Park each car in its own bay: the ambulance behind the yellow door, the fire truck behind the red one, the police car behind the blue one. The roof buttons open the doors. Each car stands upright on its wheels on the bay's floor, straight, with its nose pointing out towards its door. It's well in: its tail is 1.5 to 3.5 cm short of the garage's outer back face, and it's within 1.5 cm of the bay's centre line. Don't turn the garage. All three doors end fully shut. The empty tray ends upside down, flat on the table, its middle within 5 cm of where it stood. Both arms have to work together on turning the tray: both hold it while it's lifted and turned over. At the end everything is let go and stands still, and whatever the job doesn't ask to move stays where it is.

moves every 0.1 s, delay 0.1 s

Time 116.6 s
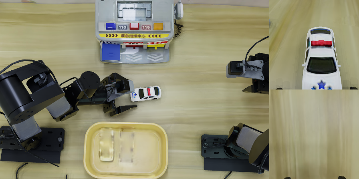C576 R577732314463593502503499600054 L500761311588546514516500401077

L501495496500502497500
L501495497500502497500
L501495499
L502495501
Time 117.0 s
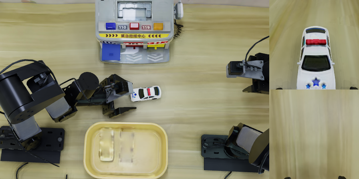C576 R577732314463593502503499600054 L500761309588545512514499401077

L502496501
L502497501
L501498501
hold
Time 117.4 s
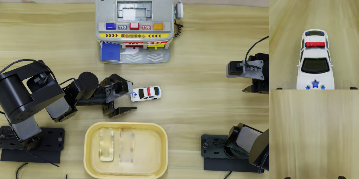C576 R577732314463593502503499600054 L500760309589544512514499401077

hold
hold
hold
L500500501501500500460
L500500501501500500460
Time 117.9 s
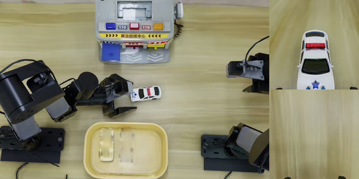C576 R577732314463593502503499600054 L500760309589544512514499401068

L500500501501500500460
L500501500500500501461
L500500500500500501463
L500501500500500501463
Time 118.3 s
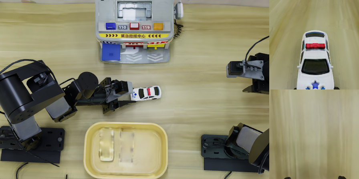C576 R577732314463593502503499600054 L500760310589543512514499401038

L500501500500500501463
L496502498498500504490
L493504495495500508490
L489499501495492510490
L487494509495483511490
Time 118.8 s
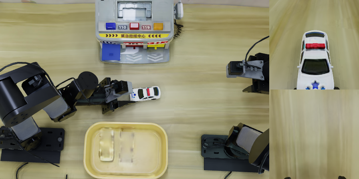C576 R577732314463593502503499600054 L499759309588546512514498401038

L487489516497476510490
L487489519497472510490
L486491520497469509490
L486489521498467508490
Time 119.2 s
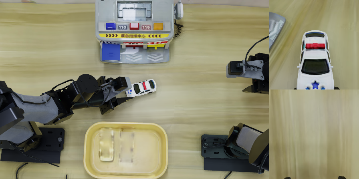C576 R577732314463593502503499600054 L497754312581552527532499405038

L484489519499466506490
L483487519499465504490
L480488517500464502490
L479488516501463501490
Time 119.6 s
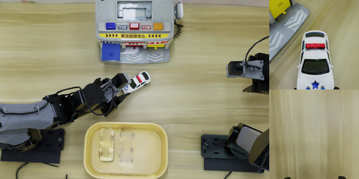C576 R577732314463593502503499600054 L493752314568558546556500417038

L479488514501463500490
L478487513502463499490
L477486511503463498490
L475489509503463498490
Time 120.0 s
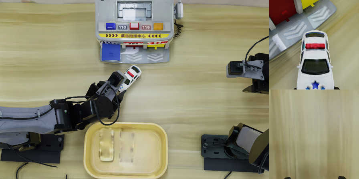C576 R577732314463593502503499600054 L490751315550560563577501437038

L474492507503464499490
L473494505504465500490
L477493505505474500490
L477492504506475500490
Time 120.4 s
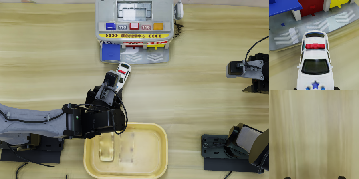C576 R577732314463593502503499600054 L486750315531560574592499461038

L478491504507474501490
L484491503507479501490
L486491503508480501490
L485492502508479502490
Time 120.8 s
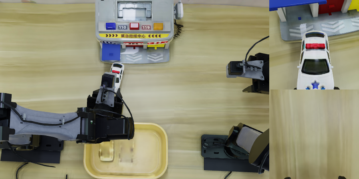C576 R577732314463593502503499600054 L484750315517560578598497481038

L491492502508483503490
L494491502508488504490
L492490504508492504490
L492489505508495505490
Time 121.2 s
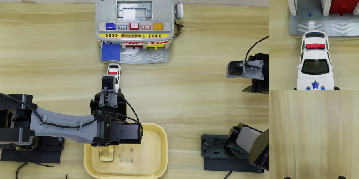C576 R577732314463593502503499600054 L484751314506559580600496495038

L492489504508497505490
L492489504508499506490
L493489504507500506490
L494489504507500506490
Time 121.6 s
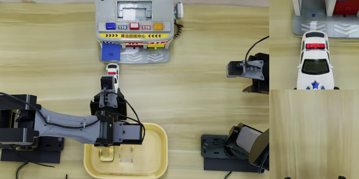C576 R577732314463593502503499600054 L484751314504559581600496499038

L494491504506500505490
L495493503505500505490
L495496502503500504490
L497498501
